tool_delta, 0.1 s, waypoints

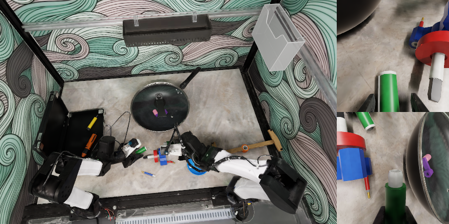R 8 873 356, -52 66 54, 4 -62 79, 20. L -170 945 341, 71 58 40, 49 -1 -87, 42. Camera 968, -2 86 52, 100 3 0

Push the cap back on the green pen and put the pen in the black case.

R500500500500499500480 L491495513506499498499
